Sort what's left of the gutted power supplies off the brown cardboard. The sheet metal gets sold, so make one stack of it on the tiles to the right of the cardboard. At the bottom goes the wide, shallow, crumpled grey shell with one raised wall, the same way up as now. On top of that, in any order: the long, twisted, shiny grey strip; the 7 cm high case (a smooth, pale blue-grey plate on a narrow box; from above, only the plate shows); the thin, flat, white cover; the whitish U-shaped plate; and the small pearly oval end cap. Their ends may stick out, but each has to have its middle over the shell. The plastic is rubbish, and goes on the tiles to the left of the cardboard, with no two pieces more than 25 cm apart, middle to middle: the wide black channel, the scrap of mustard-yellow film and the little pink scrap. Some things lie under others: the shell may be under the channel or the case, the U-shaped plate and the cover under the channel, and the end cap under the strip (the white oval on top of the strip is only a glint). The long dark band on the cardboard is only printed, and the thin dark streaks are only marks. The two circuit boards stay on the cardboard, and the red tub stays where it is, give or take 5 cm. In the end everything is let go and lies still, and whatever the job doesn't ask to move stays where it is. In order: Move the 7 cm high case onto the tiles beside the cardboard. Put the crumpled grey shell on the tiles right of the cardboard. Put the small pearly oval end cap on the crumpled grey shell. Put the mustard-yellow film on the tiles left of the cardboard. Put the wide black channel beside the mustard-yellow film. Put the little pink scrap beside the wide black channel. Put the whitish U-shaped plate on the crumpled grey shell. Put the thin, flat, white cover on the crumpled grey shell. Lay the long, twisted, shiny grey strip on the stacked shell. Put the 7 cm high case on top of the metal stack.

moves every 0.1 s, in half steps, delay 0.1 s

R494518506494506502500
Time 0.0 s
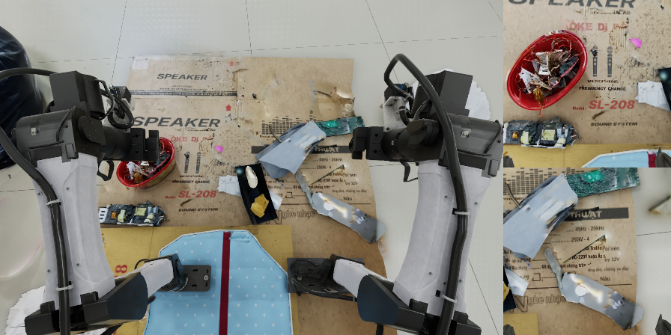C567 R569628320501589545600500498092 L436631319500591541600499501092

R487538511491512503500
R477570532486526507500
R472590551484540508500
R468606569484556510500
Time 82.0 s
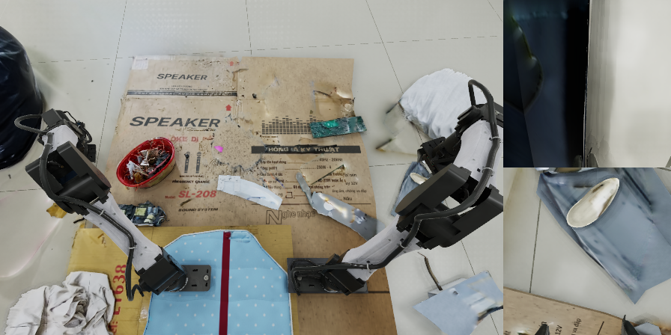C567 R629675326512599502531499405045 L348708343458591501589541520002

hold
hold
L500500500500500500522
L500500500500500500522
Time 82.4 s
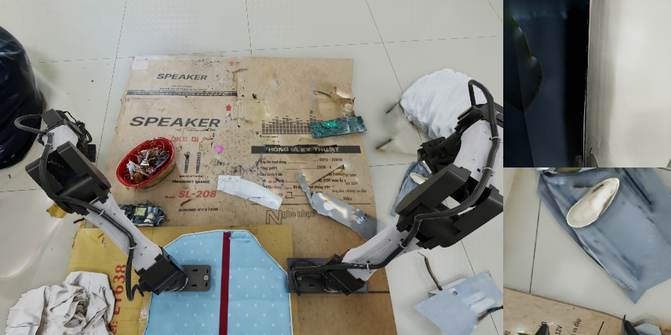C567 R629675326512599502531499405045 L348708343458591501589541519006

L500500500500500500514
hold
L503486503
L506474506503500501500
L510454509505500502500
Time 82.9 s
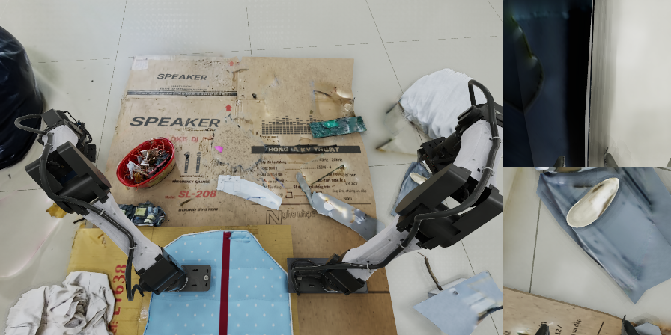C567 R629675326512599502531499405045 L348708343458591501589541519023

L509434514506500504500
L506404517509498507500
L498372524512498510500
L504330535521498516500
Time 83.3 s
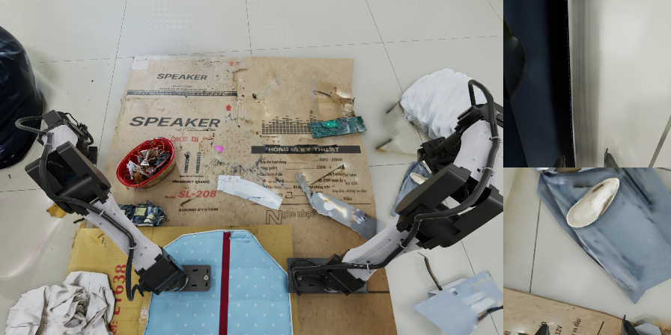C567 R629675326512599502531499405045 L350707341462592497591538517023

L518304543528496518500
L564330541526492512500
L599368539522488507500
L634412536520482497500
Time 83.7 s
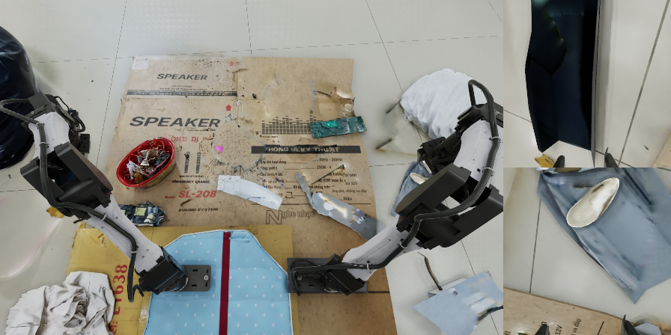C567 R629675326512599502531498405045 L356688344460591502590539520023

L655446529517476489500
L661458522519468487507
L665456521522462486507
L667454520527458486507
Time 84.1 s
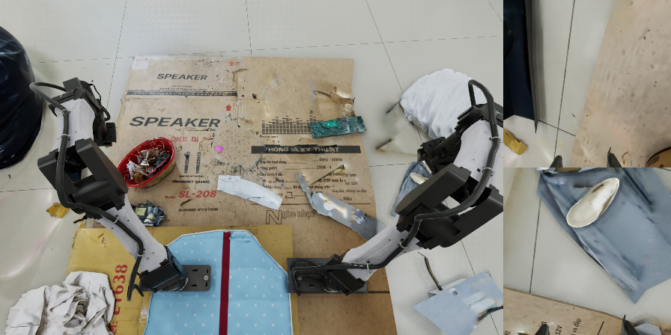C567 R629675326512599502531498405045 L381683348466594501591533527028

L668456518527456486500
L669468513526454484505
L668476512526452484500
L667484510524450485505
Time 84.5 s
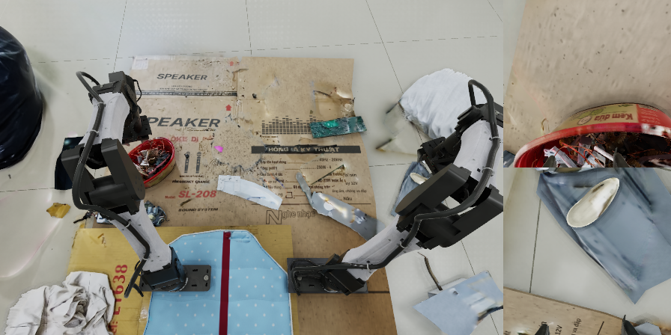C567 R629675326512599502531498405045 L409682351473596503587524542036

L667488510524450485500
L665490510526452489500
L662494512528452488500
L657498517528456490500
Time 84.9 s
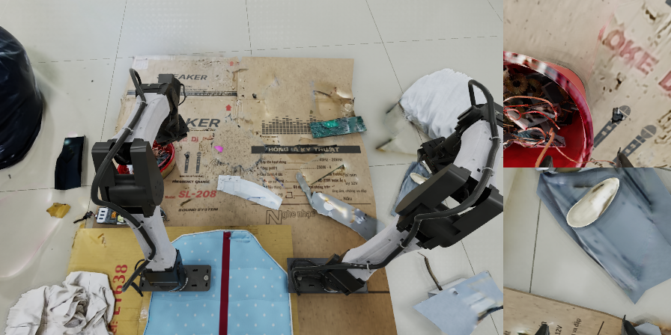C567 R629675326512599502531498405045 L437685353478597505580516558040

L656504520527458492500
L641514519521466494500
L627526522516472496500
L592520526514476497500
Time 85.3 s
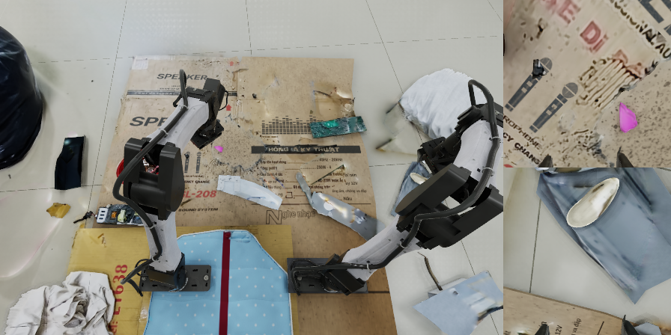C567 R629675325512599502531498405045 L463689354480597511572507569040

L567506527515480499500
L536490523513484502500
L518482521511490502500
L507482519510492503500
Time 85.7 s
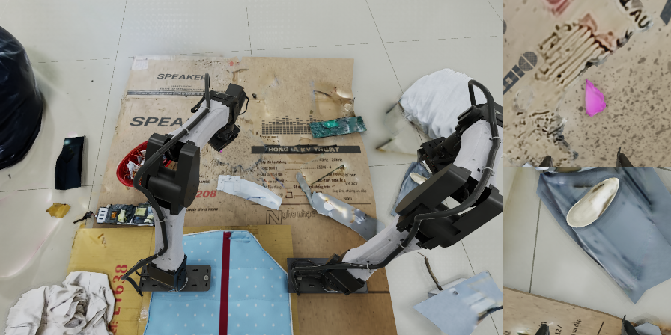C567 R629675325512599502531498405045 L473693355481597512567505574040

L504482516510494503500
L503484514508496504500
L503484514508496504500
L504486511508498504500
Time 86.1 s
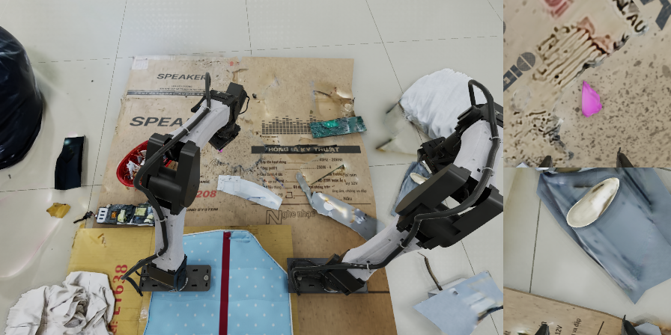C567 R629675325512599502531498405045 L474693356480597513566503575040

L502490506
L501496502
L501496502
hold
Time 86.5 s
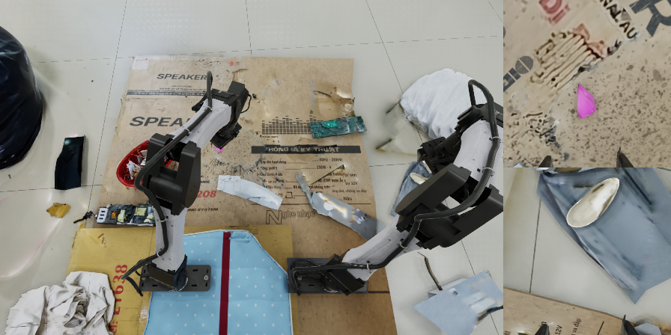C567 R629675325512599502531498405045 L474692357479597515565503576040

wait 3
L495522491494502500500
L489546483490502502500
L486572484490502502500
L482594481488502502500
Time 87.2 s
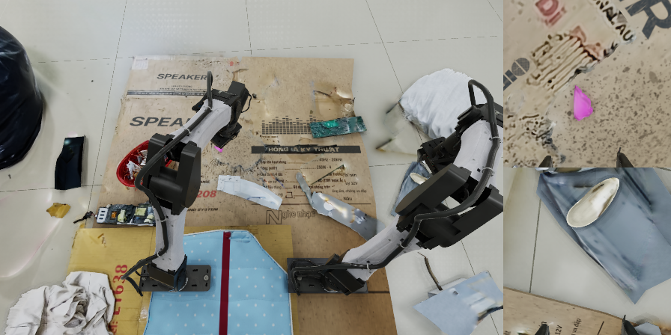C567 R629675325512599502531498405045 L474693358479596517565501576040

L483592483490504502500
L487578488492504501500
L489560493496504499500
L490556495
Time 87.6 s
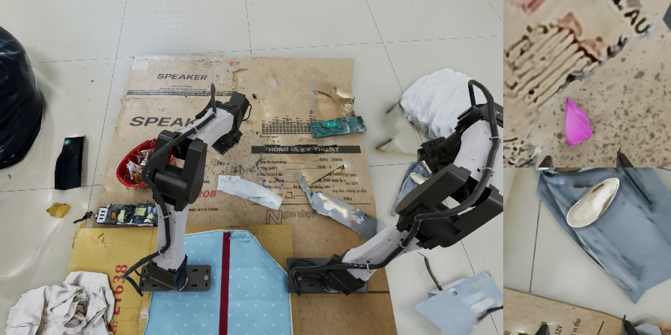C567 R629675325512599502531498405045 L475704359479596517566501575040

L487544488494502500500
L486536484492502501500
L485526482492502501500
L486522484492502501500
